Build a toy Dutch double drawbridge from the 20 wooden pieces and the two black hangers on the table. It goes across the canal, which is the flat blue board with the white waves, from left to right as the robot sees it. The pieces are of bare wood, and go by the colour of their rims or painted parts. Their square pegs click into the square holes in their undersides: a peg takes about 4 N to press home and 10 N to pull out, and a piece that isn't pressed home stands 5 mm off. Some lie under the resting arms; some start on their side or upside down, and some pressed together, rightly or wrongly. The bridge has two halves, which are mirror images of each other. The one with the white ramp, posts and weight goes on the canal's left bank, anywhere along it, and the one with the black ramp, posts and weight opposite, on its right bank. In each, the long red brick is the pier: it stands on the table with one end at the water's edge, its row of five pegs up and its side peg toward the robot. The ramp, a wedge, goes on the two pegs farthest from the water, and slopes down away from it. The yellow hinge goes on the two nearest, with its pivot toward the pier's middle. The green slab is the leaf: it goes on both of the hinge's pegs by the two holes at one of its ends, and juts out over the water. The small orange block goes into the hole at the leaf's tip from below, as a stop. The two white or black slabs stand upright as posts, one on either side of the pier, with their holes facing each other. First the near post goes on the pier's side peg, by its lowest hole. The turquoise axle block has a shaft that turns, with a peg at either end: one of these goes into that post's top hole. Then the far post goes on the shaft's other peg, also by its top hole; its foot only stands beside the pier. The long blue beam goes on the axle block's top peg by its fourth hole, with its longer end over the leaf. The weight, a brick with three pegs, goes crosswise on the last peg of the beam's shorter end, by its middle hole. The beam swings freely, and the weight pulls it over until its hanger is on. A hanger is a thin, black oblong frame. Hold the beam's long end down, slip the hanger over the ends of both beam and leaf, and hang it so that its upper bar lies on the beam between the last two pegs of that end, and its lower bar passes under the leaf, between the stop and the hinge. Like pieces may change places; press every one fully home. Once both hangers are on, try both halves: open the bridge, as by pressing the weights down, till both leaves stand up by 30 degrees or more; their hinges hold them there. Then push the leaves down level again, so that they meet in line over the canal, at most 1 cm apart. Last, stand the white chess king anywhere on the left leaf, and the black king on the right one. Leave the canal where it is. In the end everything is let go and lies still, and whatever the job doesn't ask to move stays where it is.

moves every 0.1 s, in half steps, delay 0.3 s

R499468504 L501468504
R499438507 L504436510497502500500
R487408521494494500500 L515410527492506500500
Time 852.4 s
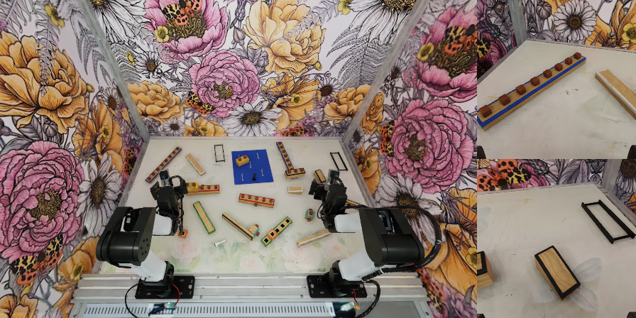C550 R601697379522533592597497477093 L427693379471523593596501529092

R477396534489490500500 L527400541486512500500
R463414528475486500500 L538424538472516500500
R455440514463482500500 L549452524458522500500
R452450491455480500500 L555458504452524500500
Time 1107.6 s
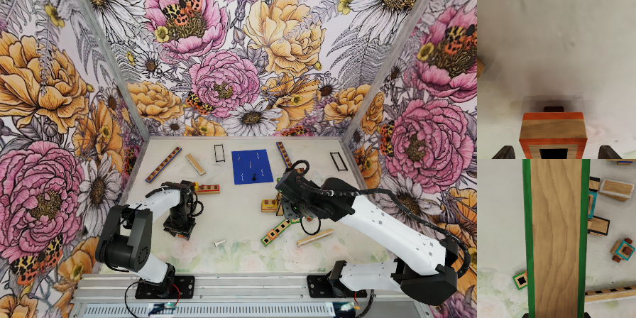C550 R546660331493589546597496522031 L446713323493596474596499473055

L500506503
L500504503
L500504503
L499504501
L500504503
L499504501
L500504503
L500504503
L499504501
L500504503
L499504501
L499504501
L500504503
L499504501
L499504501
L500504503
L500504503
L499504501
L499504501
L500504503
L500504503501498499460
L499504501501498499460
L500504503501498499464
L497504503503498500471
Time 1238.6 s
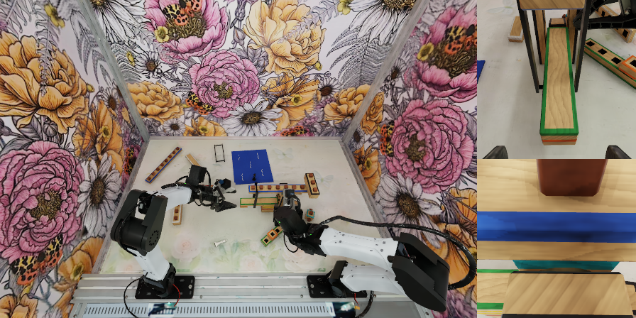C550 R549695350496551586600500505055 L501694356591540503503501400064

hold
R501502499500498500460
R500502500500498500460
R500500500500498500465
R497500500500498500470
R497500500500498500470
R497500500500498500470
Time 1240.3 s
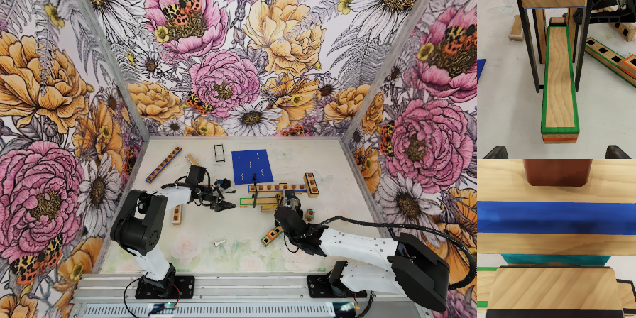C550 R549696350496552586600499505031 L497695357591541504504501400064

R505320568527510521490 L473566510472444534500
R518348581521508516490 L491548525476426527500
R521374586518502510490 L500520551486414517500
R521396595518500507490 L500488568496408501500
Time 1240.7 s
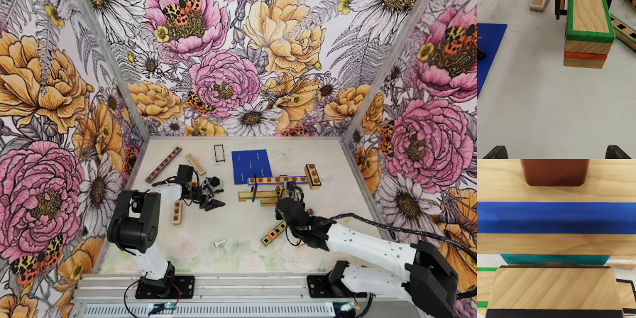C550 R549680355494549587600503505031 L488702358585551512519492402064

R514404602520496509490 L497468576501404487500
R508410608523494509490 L497446574504404473500
R505404616527492513490 L497430568509406460500
R502398622532492516490 L501410561511410446500
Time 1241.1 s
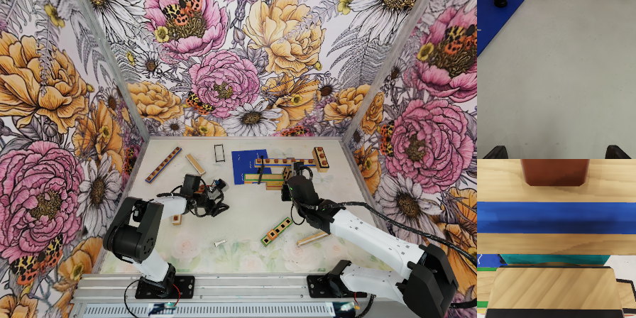C550 R555673367498552586600500503031 L490707361572560534553484416064

R504390626538494516490 L503396554513412436500
R502390627541494516490 L517388545516420431500
R502390630541494516490 L530384538517428429500
R505396630541494516490 L552404530519446445500
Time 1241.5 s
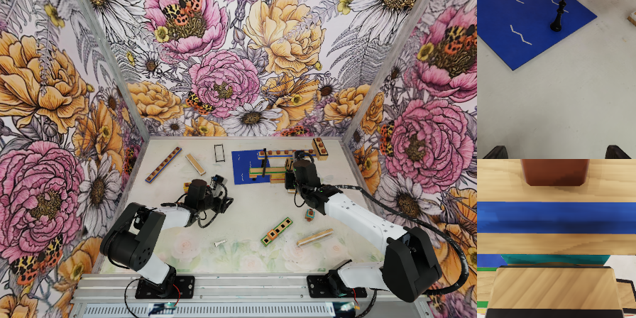C550 R560677381497557582600497505031 L492702366563551559577472443064

R507402632542496514490 L566428524516460462500
R507418626542496511490 L541454524511470477500
R505428622542496511490 L511458528511476483500
R504450609540496511490 L486458528513478487500
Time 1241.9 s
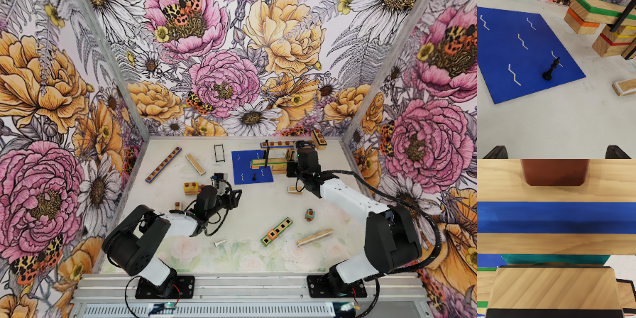C550 R564680396495558582600498507031 L504693366559535573579454459064

R503466599538498510490 L483462525513482490500
R498472581538498510490 L486464523511486492500
R494474568537500509490 L489466520511488492500
R491448554537500509490 L489466520511488492500
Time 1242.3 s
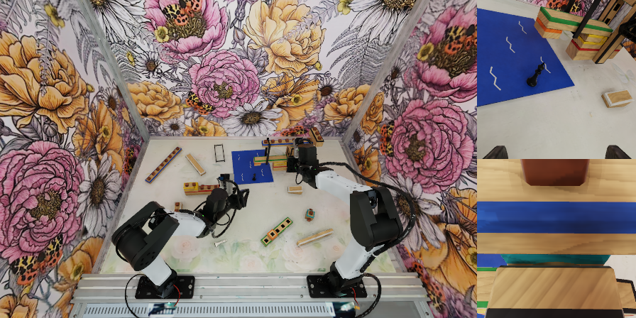C550 R567691406494560580600498509031 L507693367556533576579452462064

R493444541531500509490 L489466520513488493500
R494444531525502509490 L490466518513490493500
R496442530524502507490 L490466518513490493500
R497442528524502507490 L490466518513490493500
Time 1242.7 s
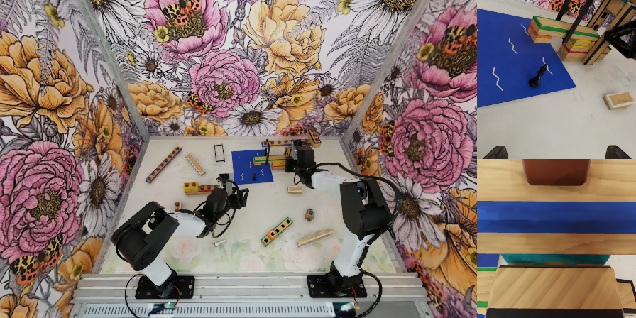C550 R567695411493555583600498510031 L507693367556533576579452463064

R497442528524502507490 L490466518513490493500
R497442528524502507490 L490466518513490493500
R497442528524502507490 L490466518513490493500
R497442528524502507490 L491470517510490493500
R497444528524502507490 L494476511509494494500
R497444528524502507490 L499484507504496496500
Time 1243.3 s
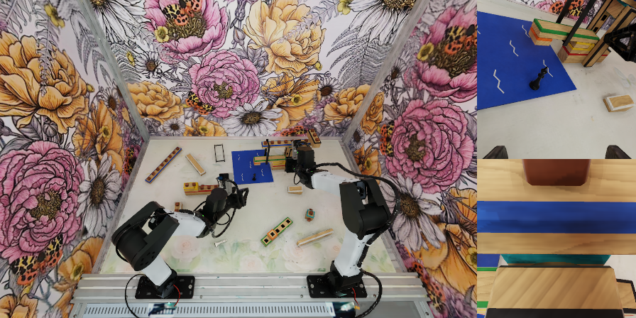C550 R567695411493555583599499510031 L506691368555531578580452464064

R496444527524502507490 L499488504
R496442527524502507490 L500490503
R496442527523502506490 L500492503
R496442527523504506490 L500492503
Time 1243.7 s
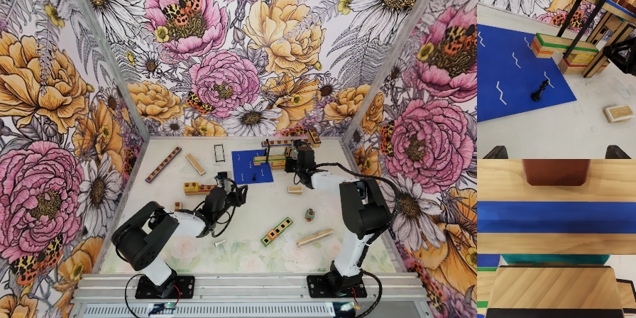C550 R567695411492555583599499510031 L506689369553528580580451464064

R496444527523504506490 L501492501
R496442527521502507490 L501492501
R496442527521502507490 L501492501
R496444527521502507490 L501492501
R496442527521502507490 L501492501
R496442527521502507490 L501492501
R496442527523502506490 L500494500
R496442527523502506490 L500494500
R496442527523502506490 L500496500
R496442527523502506490 L500496500
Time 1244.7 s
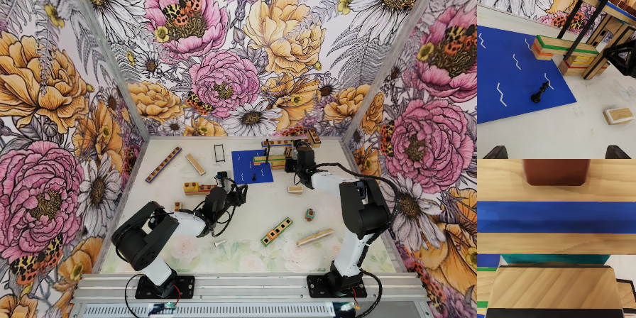C550 R567695411492555583599499510031 L506689370553528580580451465064

R496454521520502506490 L500496500
R497462517517502506490 L500496500
R497468511514500506490 L500496500
R497474508513500504490 L500496500
R497478506510500504490 L500496500
R500484503508500503490 L500496500
R500488500506500503490 L500496500
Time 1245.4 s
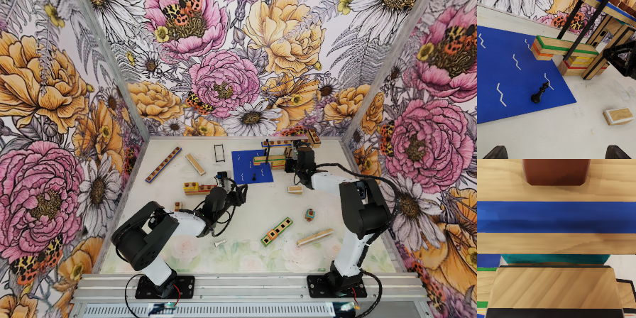C550 R567695411492554584599499510031 L506689370553528580580451465064

R501490499 L500496500
R500488497 L500496500
R499486496507500501490 L500496500
R500486497506500503490 L500496500
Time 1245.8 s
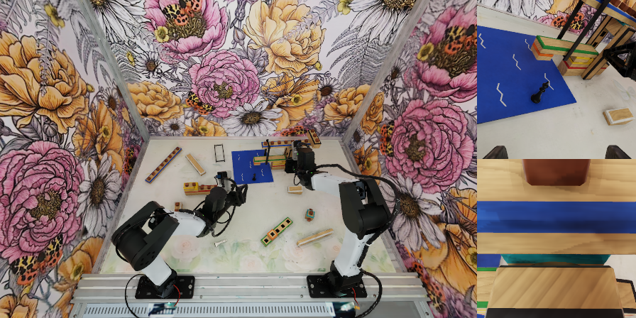C550 R567696411492553584599499510031 L506689370553528580580451465064

R499486499 L500496500
R499486499
R499486499
R499486499
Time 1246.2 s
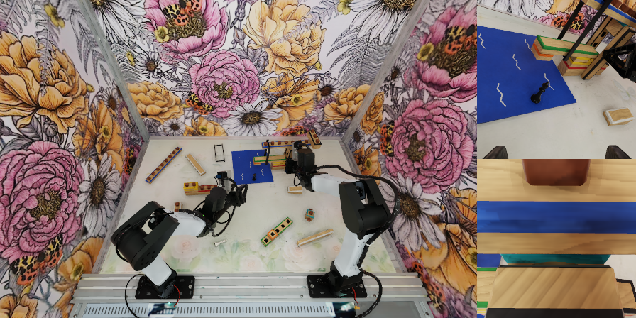C550 R567696411491552585599499510031 L506689370553528580580451465064

R499484499
R499486499
R499486499
R499486499
R499486499
R499486499
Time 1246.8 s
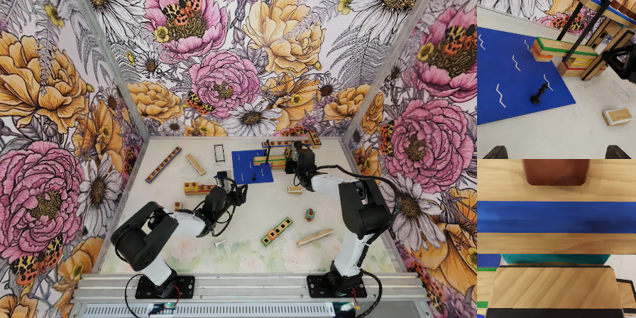C550 R567696410491552585599499510031 L506688370553527580579451464064

R499486499
R499486499
R497486500
R499486501
R499486501
R499486501
R499486501
R499486501
R499486501
R500488503
R499488504
R500488506
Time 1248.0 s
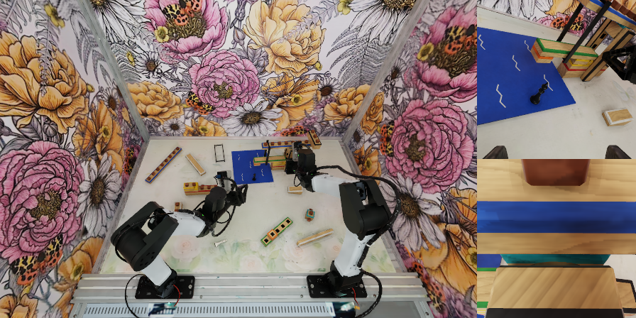C550 R567696410491552585599500511031 L506688370553527580579451464064

R500488506
R500488506
R499490504
R499490504
R499490504
R499488504
R499488504
R499488504
R499488504
R499488504
R497488506
R499488504
R500490506
R500490506
R499490504
R499490504
R499490504
R500490506
R499492504
R500492506
R499492504
R499492504
R499492504
R500492506
R500492506
R500492506
R500492506
R499492504
R499492504
R499492504
R500492506
R499496504
R499498504
R499498504
R500498506
R500498506
R500498506
R499498507
R499498507
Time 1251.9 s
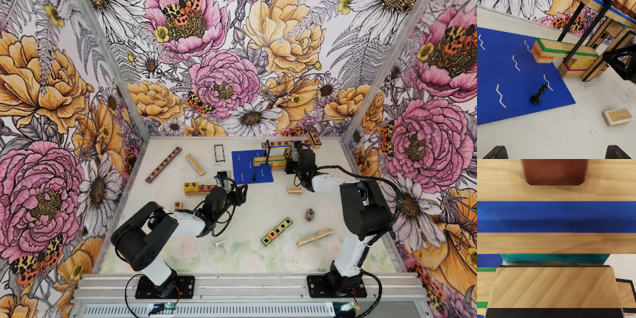C550 R567695410490552585599500511031 L506688370553527580579451464064

R499500504
R500500506
R499502504
R499502504
R499502504
R501502504
R501502504
R499502504
R499502504
R499502504
R499502504
R499502504
R500502503
R501502504
R500502503
R499502504
R499502504
R499502504
R499502504
R500502503
R501502504
R501504504
R500504503
R499506504
R499510504
R497512506
R497516506
R501532499493500499490
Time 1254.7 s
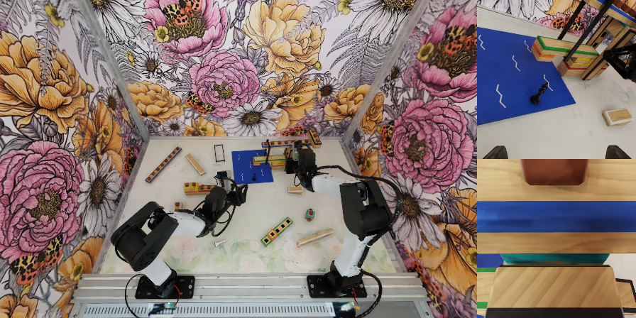C550 R567695410490551586599500511031 L506688370553527580579451464064

R503544492489500497490
R503548492487500496490
R503556486484500496490
R504562484482500496490
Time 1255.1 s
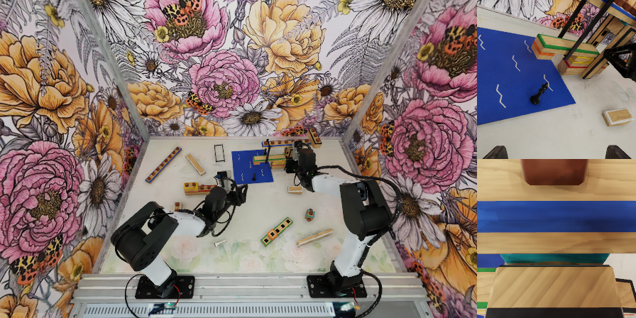C550 R567694410490550586599500511031 L506688370553527580579451464064

R504566482480500494490
R504568482479500496490
R504570482477500494490
R504572479477500494490
R504576479477500494490
R506576477477500494490
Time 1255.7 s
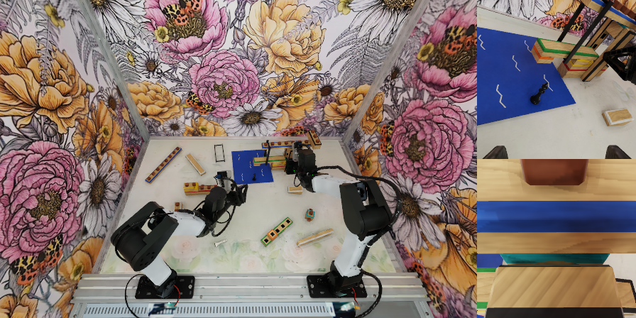C550 R567696409491552585599500511031 L506688370553527580579451464064

R506576477477500494490
R506576477477500494490
R506576477477500494490
R506576477477500494490
R506574477477500494490
R506574477477500494490
R507572476475500494490
R506572475475500494490
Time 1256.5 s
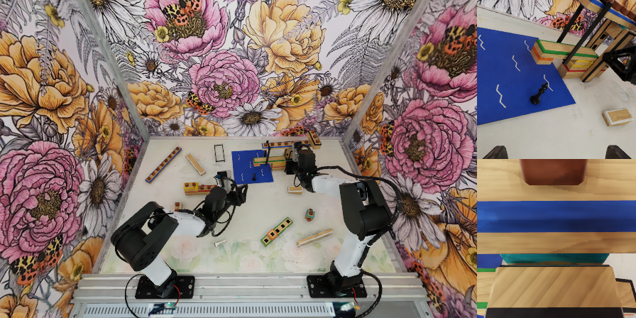C550 R567696410490551585599500511031 L506688370553527580579451464064

R506572475475500494490
R504572473475500494490
R507572473475500494526
R507572473475500494526
R507572473475500494522
R506558475477500494500
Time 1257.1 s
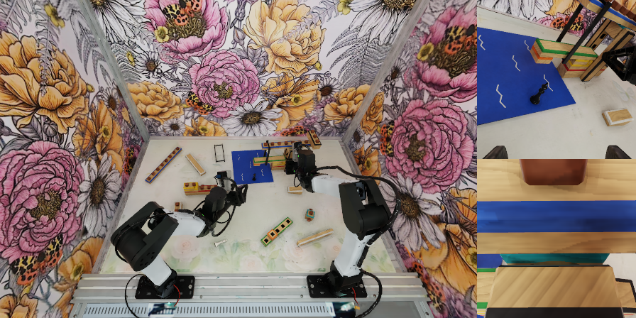C550 R567696410490551585599500511033 L506688370553527580579451464064

R504544479482500496500
R504538482484500496500
R503520477489500497500 L494508514500502517500
R504506473492500497500 L490514530501502533500
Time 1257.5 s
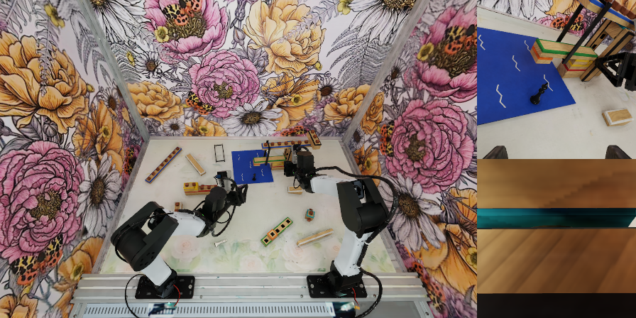C550 R567701409491555583599500511056 L506688370553527580579451464064

R504490467496500499500 L477524548498506558500
R506464466500500500500 L466538556494512579500
R506432460507500501500 L450554549484518595500
R503410458514500503500 L439568538477524605500
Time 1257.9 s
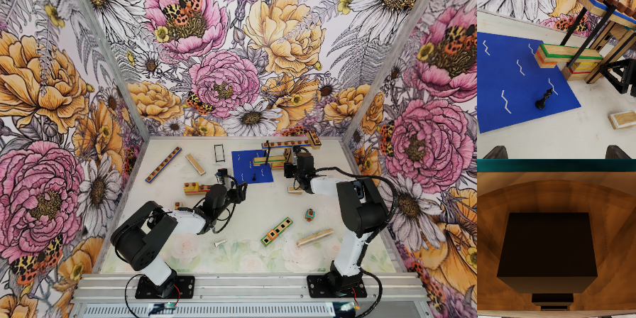C550 R568702407491557582599500511056 L505686375550530582584459464064

R502432465511500503500 L428582518467534606500
R499464476 L422590504460540607500
R499496487 L412592488452546605494
R499508487 L410588477447552600494
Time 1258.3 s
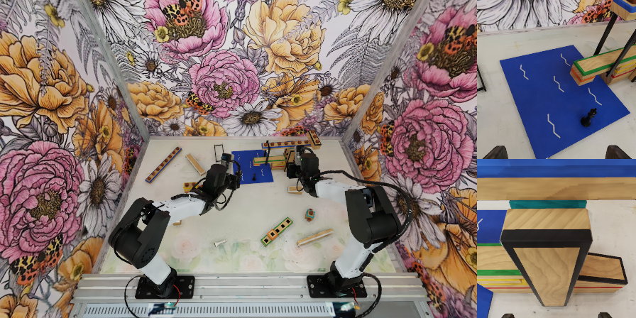C550 R569691402490550586599500511056 L497683387537547580592495461064

R499504490 L405584464442560592500
R499504490 L401580454436564586500
R497502492 L401580443430568578500
R497502492 L401576435425572569500
